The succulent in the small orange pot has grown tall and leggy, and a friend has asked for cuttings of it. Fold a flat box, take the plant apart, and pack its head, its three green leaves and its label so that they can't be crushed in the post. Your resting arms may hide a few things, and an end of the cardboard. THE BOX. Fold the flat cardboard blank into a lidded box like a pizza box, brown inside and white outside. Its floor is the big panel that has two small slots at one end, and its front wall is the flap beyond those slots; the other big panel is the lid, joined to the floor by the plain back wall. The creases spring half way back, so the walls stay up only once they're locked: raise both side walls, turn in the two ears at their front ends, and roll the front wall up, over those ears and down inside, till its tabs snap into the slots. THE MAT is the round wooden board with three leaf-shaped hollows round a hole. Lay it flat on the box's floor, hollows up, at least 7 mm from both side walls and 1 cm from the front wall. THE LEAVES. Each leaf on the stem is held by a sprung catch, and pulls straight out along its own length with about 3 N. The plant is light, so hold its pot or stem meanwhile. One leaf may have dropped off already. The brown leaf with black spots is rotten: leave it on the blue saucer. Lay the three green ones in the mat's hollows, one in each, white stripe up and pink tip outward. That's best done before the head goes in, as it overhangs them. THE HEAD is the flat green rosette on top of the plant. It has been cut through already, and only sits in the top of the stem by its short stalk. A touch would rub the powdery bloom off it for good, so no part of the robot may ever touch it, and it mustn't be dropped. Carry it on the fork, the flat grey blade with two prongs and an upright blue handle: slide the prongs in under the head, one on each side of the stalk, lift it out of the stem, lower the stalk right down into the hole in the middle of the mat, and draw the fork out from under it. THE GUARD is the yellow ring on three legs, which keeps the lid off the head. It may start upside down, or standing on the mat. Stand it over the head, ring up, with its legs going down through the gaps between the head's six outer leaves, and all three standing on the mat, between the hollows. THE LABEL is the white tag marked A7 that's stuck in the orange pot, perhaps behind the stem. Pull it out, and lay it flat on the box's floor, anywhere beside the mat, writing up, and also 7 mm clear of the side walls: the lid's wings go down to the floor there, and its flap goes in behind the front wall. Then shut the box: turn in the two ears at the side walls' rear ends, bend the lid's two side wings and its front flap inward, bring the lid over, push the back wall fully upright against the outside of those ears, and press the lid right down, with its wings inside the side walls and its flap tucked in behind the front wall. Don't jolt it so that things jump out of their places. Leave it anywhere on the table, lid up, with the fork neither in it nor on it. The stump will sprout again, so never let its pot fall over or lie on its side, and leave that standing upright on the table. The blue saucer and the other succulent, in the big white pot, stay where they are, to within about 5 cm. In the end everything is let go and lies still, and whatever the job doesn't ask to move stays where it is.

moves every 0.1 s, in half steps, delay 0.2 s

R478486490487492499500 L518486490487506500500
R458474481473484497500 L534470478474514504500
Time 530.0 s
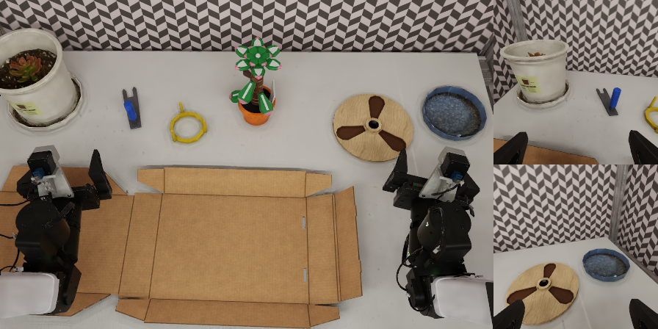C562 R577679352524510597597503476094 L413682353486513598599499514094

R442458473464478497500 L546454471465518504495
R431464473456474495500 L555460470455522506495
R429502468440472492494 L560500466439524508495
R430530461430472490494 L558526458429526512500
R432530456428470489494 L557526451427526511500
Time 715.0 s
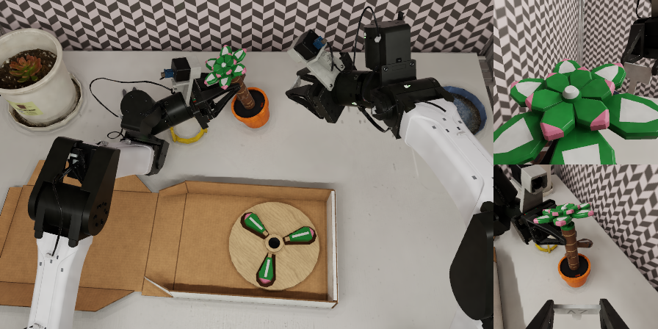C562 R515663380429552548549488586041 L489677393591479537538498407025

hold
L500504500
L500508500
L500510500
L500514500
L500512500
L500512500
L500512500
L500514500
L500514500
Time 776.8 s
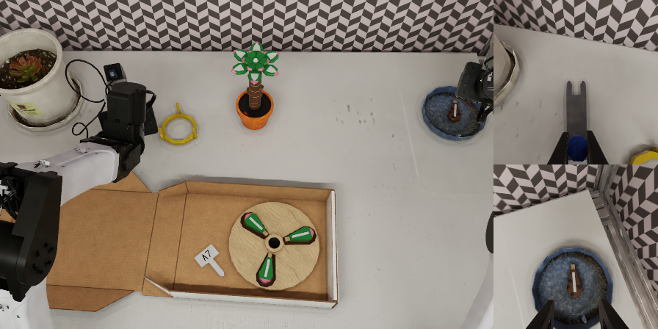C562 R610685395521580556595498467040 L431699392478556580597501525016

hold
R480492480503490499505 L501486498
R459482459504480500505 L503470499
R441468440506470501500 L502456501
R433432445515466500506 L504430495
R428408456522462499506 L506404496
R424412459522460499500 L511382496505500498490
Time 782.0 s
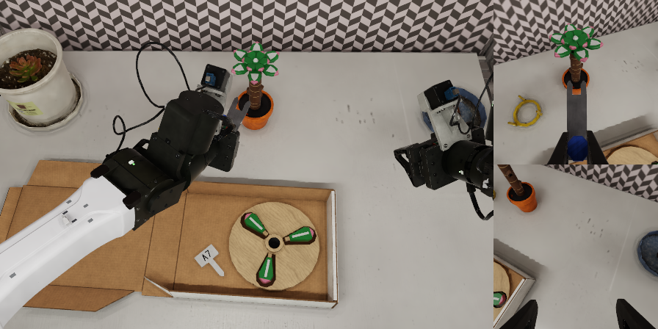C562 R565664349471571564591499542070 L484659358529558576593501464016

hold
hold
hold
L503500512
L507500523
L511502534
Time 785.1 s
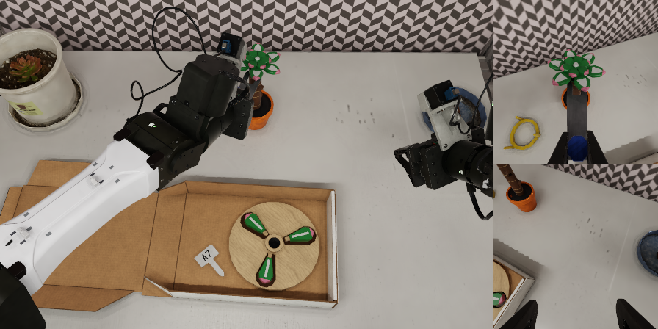C562 R565664349471571564591499542070 L489656370528557577593501464016

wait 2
R481510518509490509500
R463520534517480516500
R445528548522472523500
R435522556527466528500
R431510561533464528500
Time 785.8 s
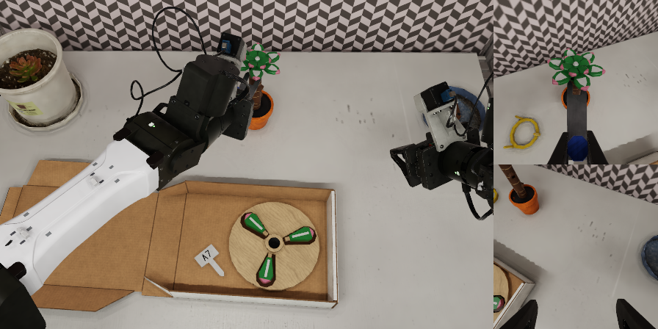C562 R563668352467569565589501545070 L489656370529557577593501464016

R430500563537462530500
R429498560539462531495
R429498560538462533495
R429498555538462533500
R430496556538462533500
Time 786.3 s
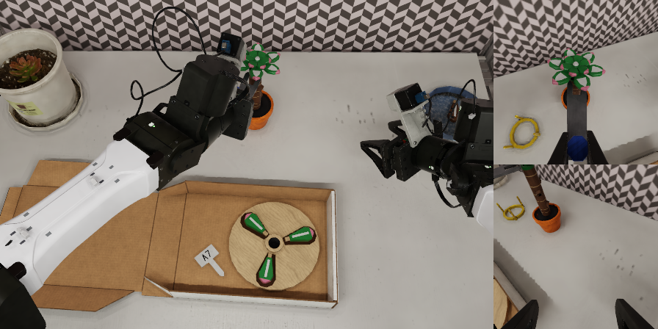C562 R552676362444553564578507562067 L489656370529557577593501465016

R432496553538462533500
R433494551537462534500
R432488553538462533500
R433478555540462533500
R436474554541466532495
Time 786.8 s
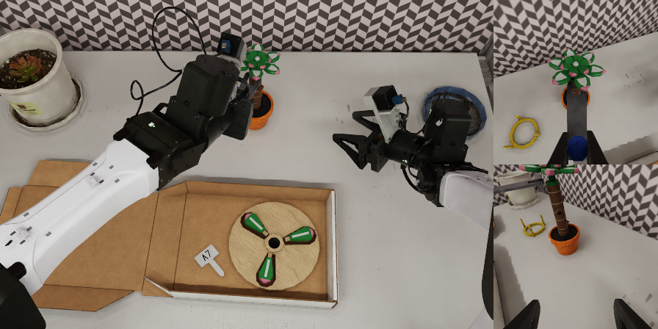C562 R540685372424531557563510577066 L489656370529557577593501465016

R443476544536470527495
R452480533531474523500
R469476521524480515500
R475480515517488510500
R480488511510492507500
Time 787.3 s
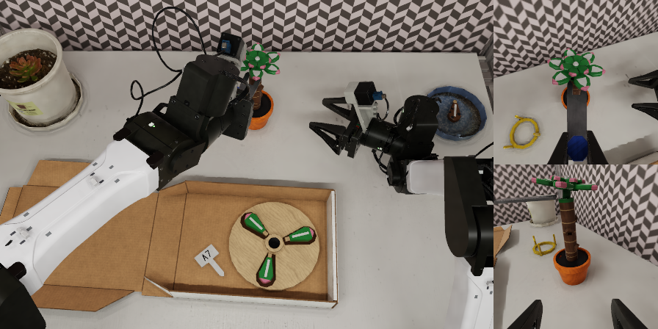C562 R528687382412508546547504588062 L489656370529557577593501465016

R479498512506494505500
R482508511
R484512510
R486510511
R487510514
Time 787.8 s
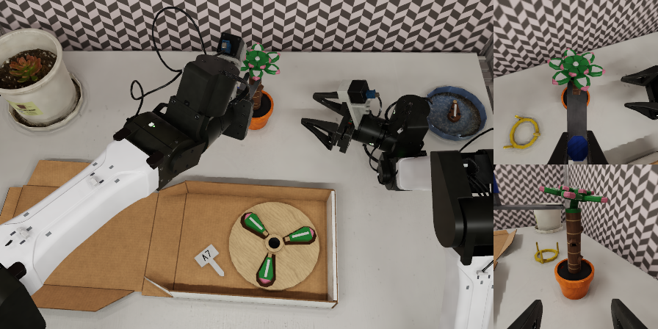C562 R524686383410503543543500590062 L489656370529557577593501465016

R486510516
R492508514
R497506512
R499504511
R501504512
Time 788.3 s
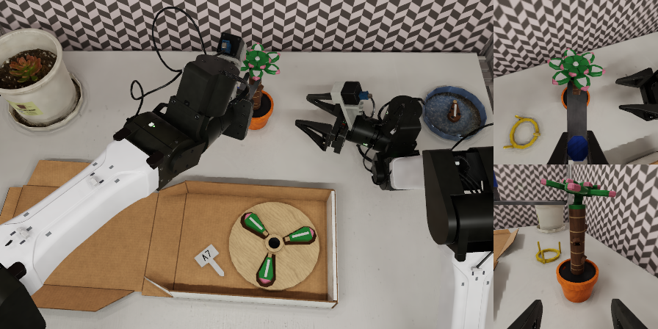C562 R522688384409502541541500591062 L489656370529557577593501465016

R501504512
R502504510
R501502507
hold
hold
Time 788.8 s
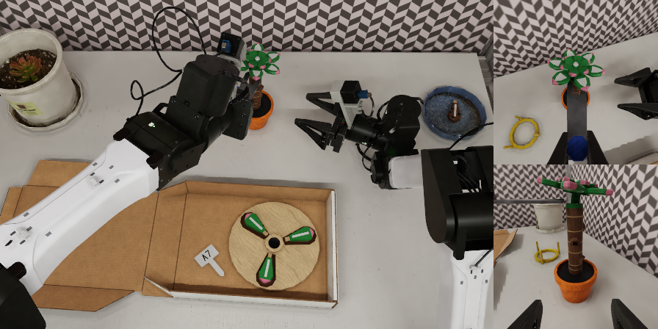C562 R521688385409502541541500591062 L489656370529557577593501465016

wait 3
L499500502
L498498504
L498498504
L498498505
L499502508
L500504513
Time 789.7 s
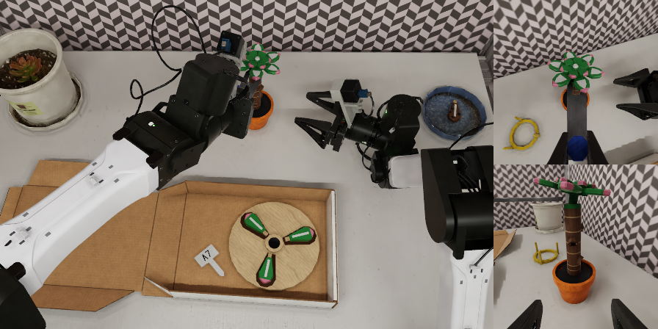C562 R522688385409502542542500591062 L489656370529557577593501464016

L501508516
L502514521
L501516522
L499516522
L500516520
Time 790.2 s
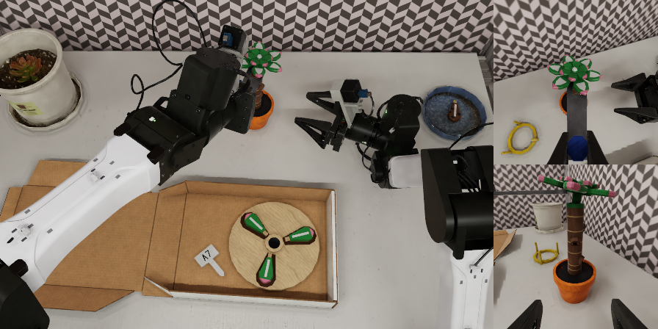C562 R522688385409502542542500591062 L490654372530556577593500464016

L500518520
L502518521
L502518521
L500520515
L498520510
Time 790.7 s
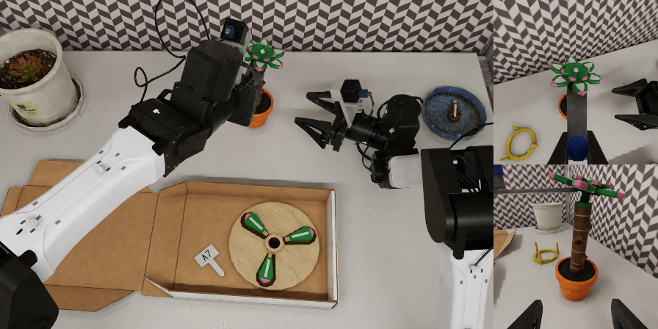C562 R522688385409502542542500591062 L491654375530555578593499464016

L495520506
L495520506
L495520506
L495520506
L495520506
L497518503
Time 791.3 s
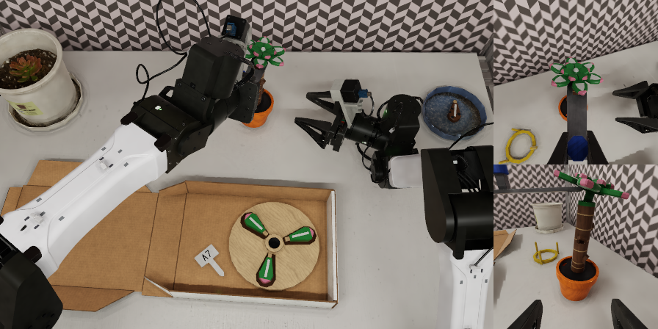C562 R522688385409502542542501591062 L492654376530555578594499465016

L498512499
L498506499
hold
hold
hold
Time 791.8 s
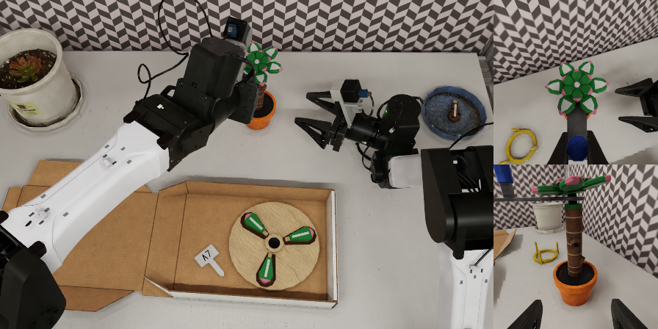C562 R522688385409502542542501591062 L491656377529557577593500464016

L500502500
L502502501500498500490
L505502504
L506502505
L506492505
L504482502
L502470501
L502468501
L501470498504498500490
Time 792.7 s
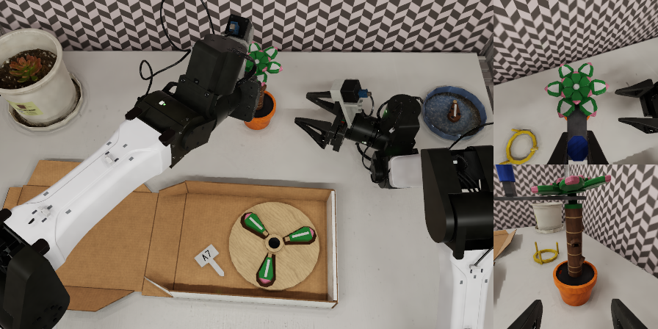C562 R522688385409502542542501591062 L492655377529557577593500464016

L501472498507498499490
L499478493513498495490
L498476490521498492490
L497472488529498489490
L495454487537498486490
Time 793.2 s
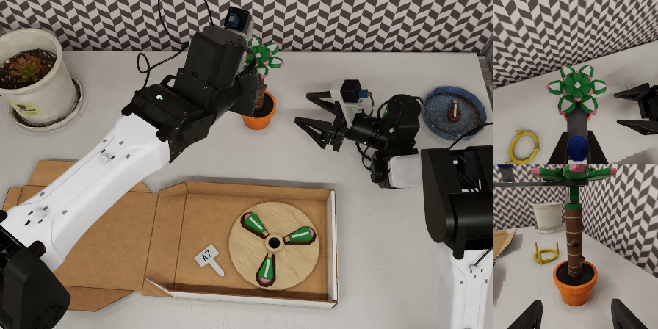C562 R522688385409502542542501591062 L492653378529557577593501464016

L499436493535498485490
L502432496528498486490
L504434500523498488490
L503444497518498490490
L502448495517498492490
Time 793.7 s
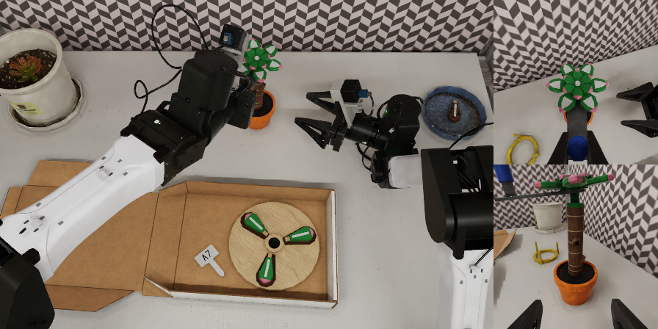C562 R522688385409502542542501591062 L491655376530549582593502464016

L501450494514498493490
L501456494512498492490
L501470494509498495490
L502490496
L503508499
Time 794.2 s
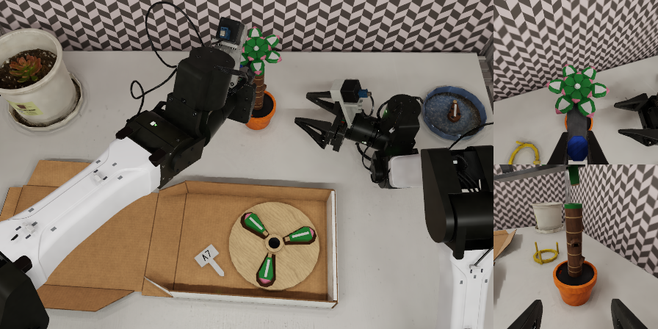C562 R522688385409502542542501591062 L491648376531542585594501465016

L503516499
L502514501
L502514501
L502512501
L502512501
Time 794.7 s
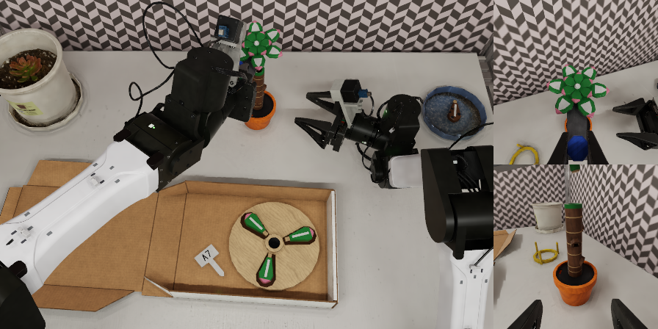C562 R522688385409502542542501591062 L491647376531540586594501466016

L502512501
L502512501
L502510501
L502510501
L502510501
L502510501
L502506501
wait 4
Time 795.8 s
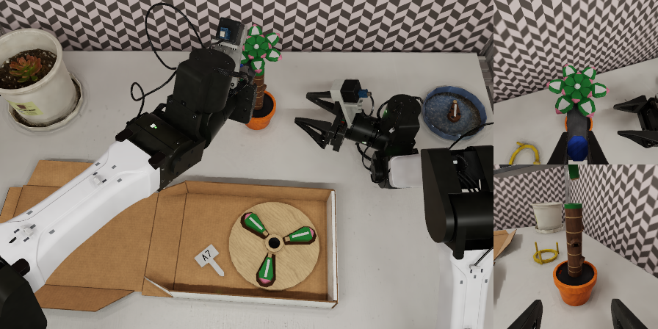C562 R522688385409502542542501591062 L491648376530542586594502466016

R525490487498502499500 L501496494501502498490
R549478474497504497500 L499498488
R568468461495504496500 L498498481503504499490
R561456466 L497494483
R555436461499510488500 L497480472507506494490
R547440449491518481500 L497460463510510492490
R531456451489514482500 L498454466510508492490
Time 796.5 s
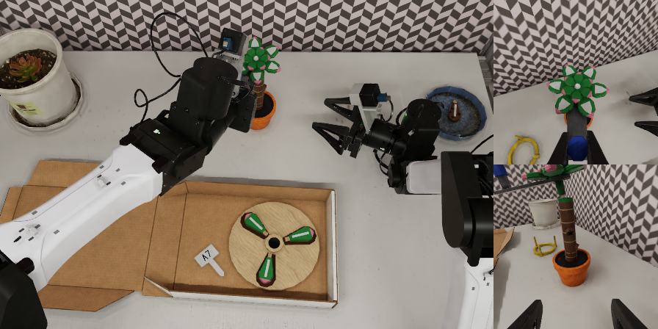C562 R532688382412506546547505588062 L491654374530546584594503465016

R538458456488520479500 L498452457510512492490
R549476456479526475500 L499458449510516492490
R561486444469534473500 L497472430508520493490
R565474439468536468500 L501472421510522493490
R564474437468536468505 L504472418510524492490
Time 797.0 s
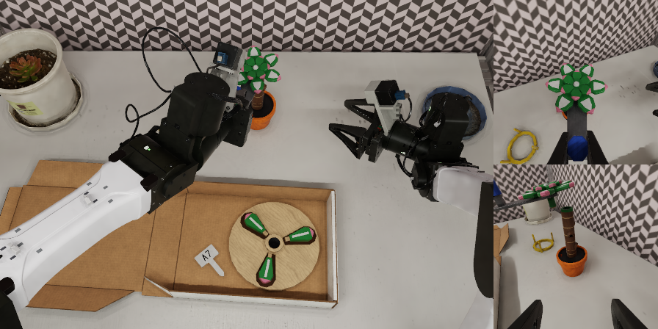C562 R538678374419520555557506582061 L490654367534545582592502461016

R564486432465536466505 L506476419510526492490
R565496429462538467505 L504486423510526492490
R566500427459538468500 L504494423510526492490
R568490428462538467500 L506500424510526492490
R569480430464538468500 L508500425510526492490
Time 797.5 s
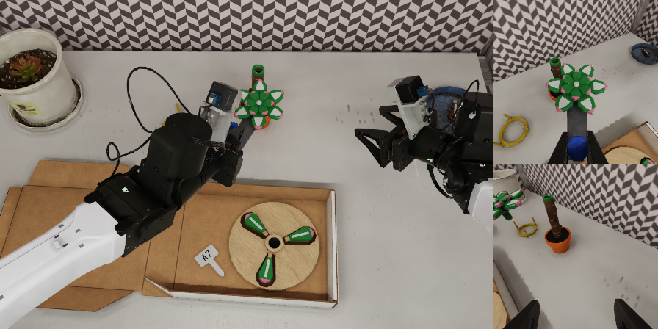C562 R550670364439543566575505566067 L489657351545546577586501449016

R570470433467538467500 L508498425511526490490
R569468430467538467500 L508498425511524490490
R552480444474526475500 L508500425511524490490
R532494458482516485500 L508500425511524490490
R518504471488508492500 L507502426509524489490
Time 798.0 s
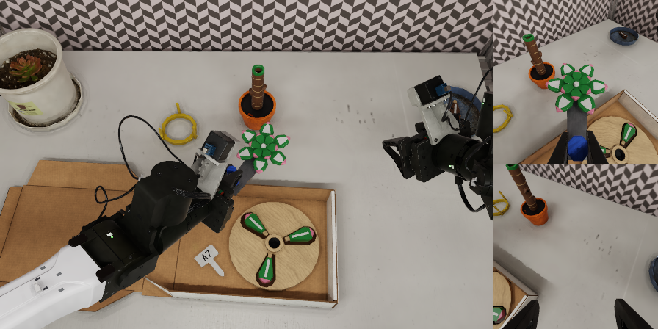C562 R561665354464565566588501547068 L489665336555546570578501438016

R509500480495504496500 L507504426509524489490
R506492487 L508506429509524491490
R504486491 L508510429508524493490
R503486493 L508510440505522494490
R502488495 L508512449504520495490
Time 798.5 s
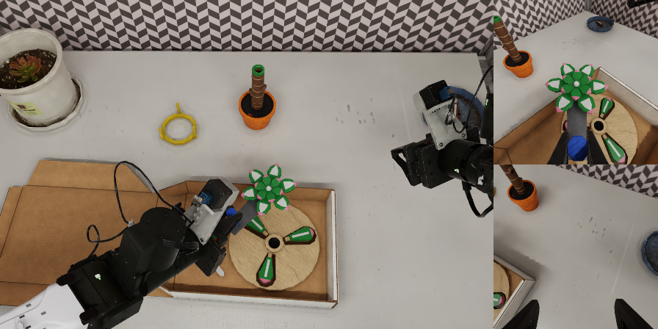C562 R564666350471572563591500542068 L489672321564546562569501428016

R501494498 L509516460501516498490
L511518466499514502490
R498504499 L511508476500512500490
L508512486497508503490
L506520492495506506490
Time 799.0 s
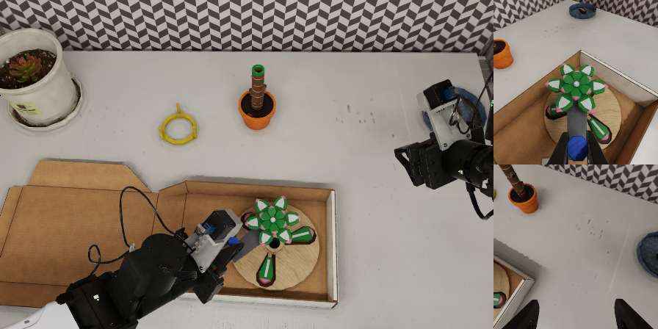C562 R565664350471571564591499542068 L491678312569548554562501422016

L507524494494506508490
L505514494496506505490
L508504497497506503490
L509498500497504503490
L511502501496504505490
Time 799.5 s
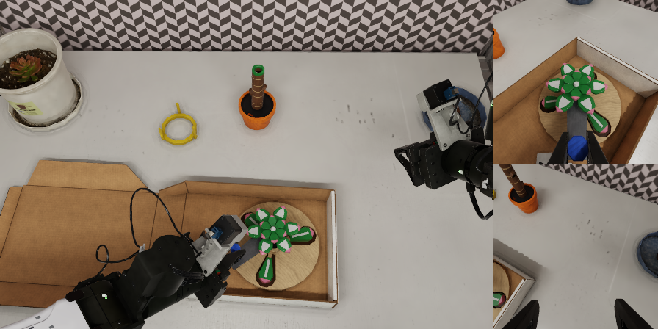C562 R565664350471571564591499542068 L491684311567554551561501421016

L510502502496504505490
L510498502
L509494500
L509488500
L508484501
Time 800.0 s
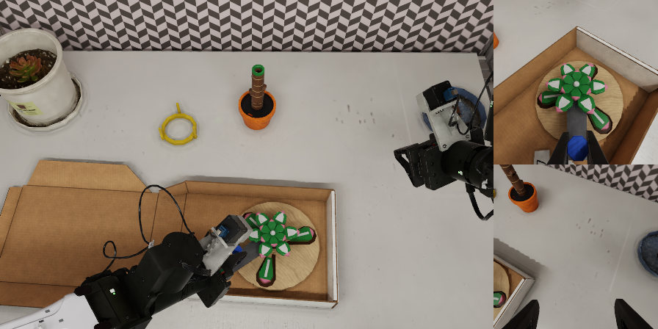C562 R565665349471571564591499542068 L491687311564559549561501420016

L508482501
L509484500
L506484501
L504488500
L502492501
L500494500
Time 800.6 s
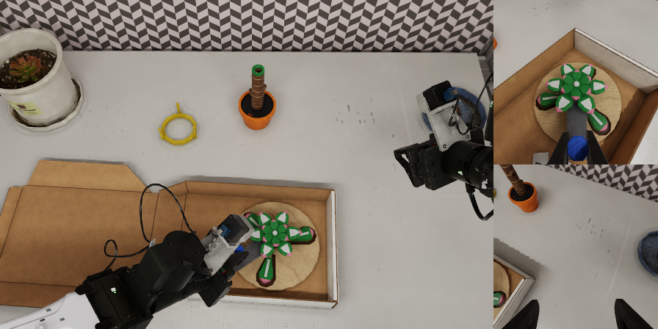C562 R565665349471571564591499542068 L492686311565558548560500420016

L499494502
L499496502
L499496502
L500496500
L500496500
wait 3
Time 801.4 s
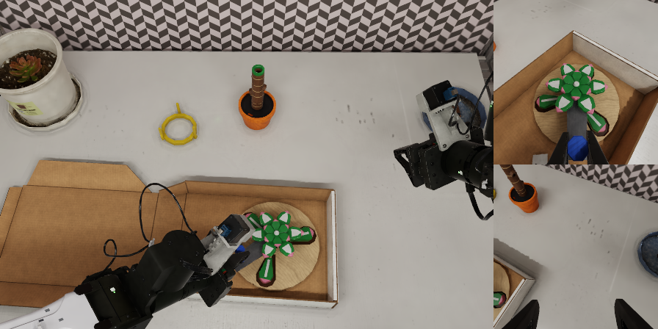C562 R564664350471571564591499542068 L493685311566558548559500419016

hold
L498506499
L498512499
L496516498
L496522498501500498490
L495528496503500499490
L494536495503500499490
L494532495
L496526498
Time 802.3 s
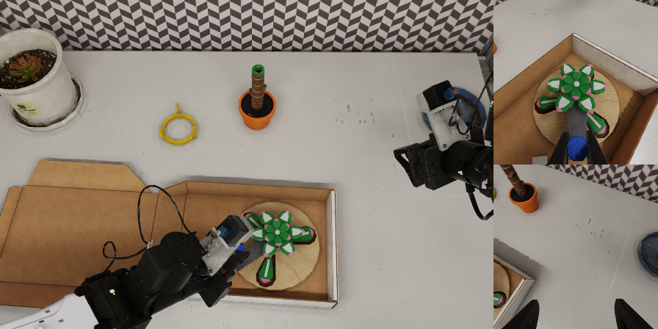C562 R564664350471571564591499542068 L493686311567556549559500419016

L496520498
L496520498
L495522498
L495524498
L495522498
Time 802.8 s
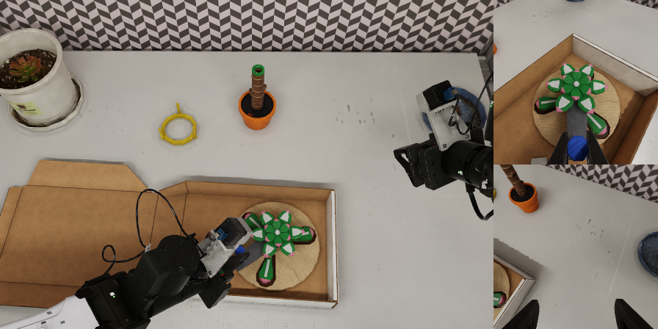C562 R564664350471571564591499542068 L493686311568554550559500419016

L496514498
L498504499
hold
hold
hold
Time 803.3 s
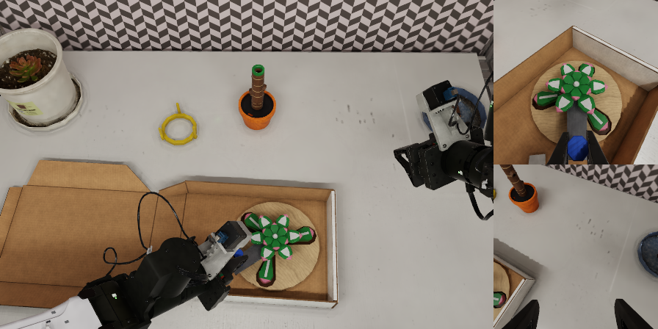C562 R564664350471571564591499542068 L492689311567556549559500419016

hold
L500502500
L500504500
L498504499
L498506499
L500510500
L502512501
L502516501
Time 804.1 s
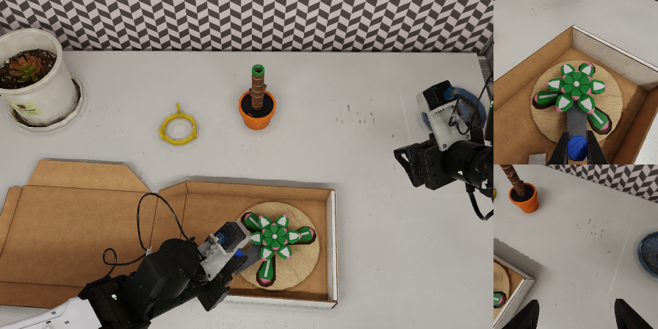C562 R564664350471571564591499542068 L492690310567556549559500419016

L502516501
L502514501
L502512501
L502506501
hold
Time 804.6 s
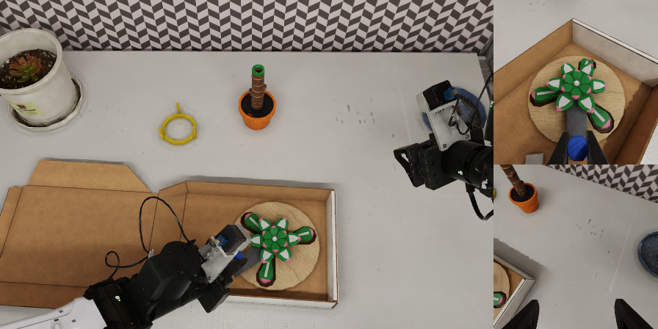C562 R564664350471571564591499542068 L492693310567556549559500419016

hold
hold
hold
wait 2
L500504500
L500508500
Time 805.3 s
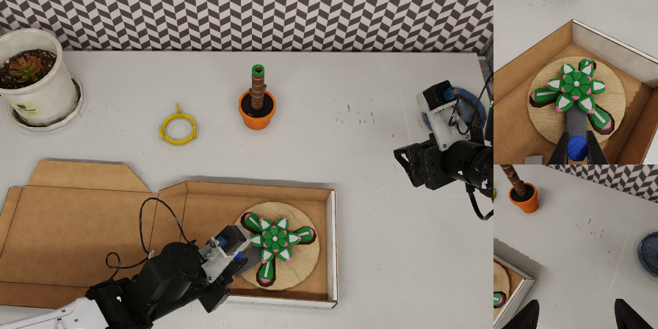C562 R564664350471571564591499542068 L492693310567555549559501419016

L498508499
L498510499
L498508499
L498506499
L498504499
L498504499
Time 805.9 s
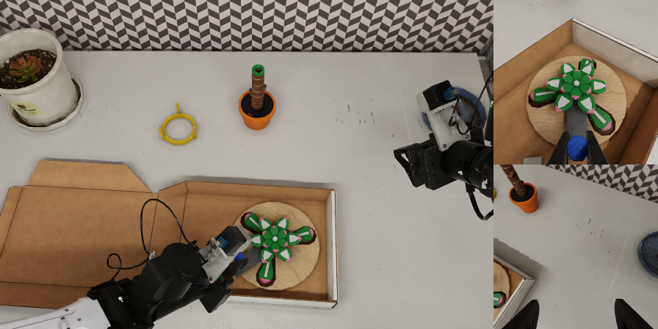C562 R564664350471571564591499542068 L492694311567555549559501419016

L496504498
L496504498
L496504498
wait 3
L492502494
L485504489
L480502486
L479500484497500501490
L477500483
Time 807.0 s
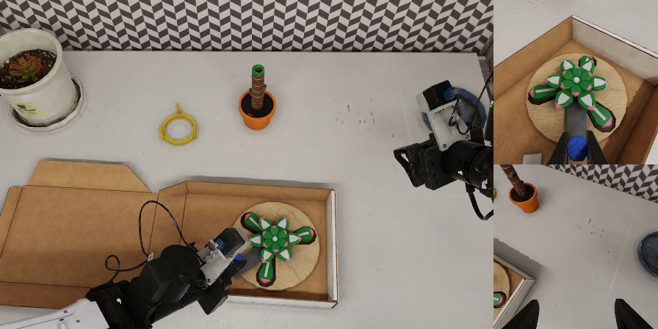C562 R564664350471571564591499542068 L491695310567555549559501419016

L477500483
L473502481
L472502480
L464502483
L457502489
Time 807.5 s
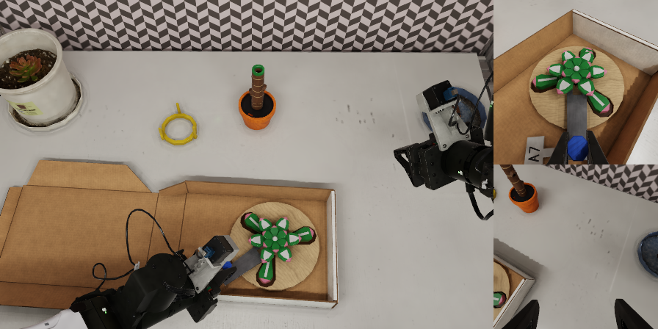C562 R564664350471571564591499542068 L486695307567556549559501419016

L449502496
L447502500
L449504496
L451504491496506500490
L468506488495508502490
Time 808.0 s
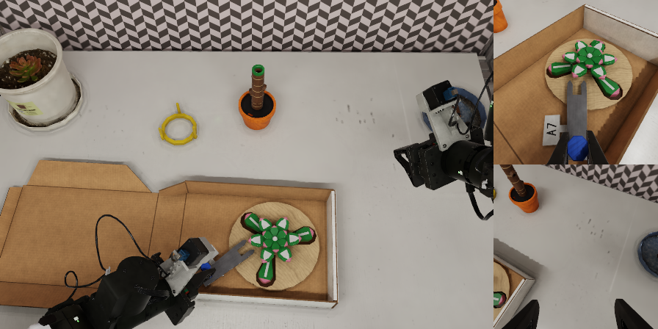C562 R564664350471571564591499542068 L477694307566555552561501421016

L487508485495508502490
L500480485495510502490
L502448490496506500490
L504416495
L507396499
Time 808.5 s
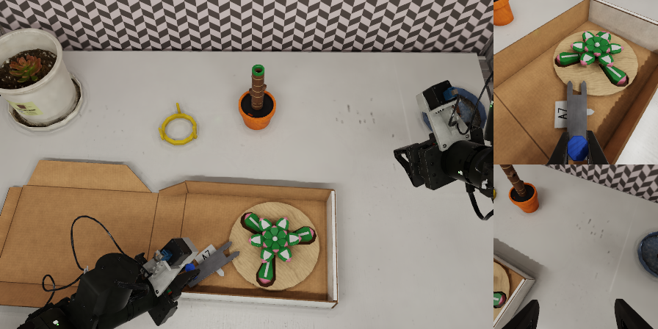C562 R564664350471571564591499542068 L471695306565557550561501420016

L504404495
L498418490492504503490
L496450489492504503490
L497474488492504503490
L498494486493504501490
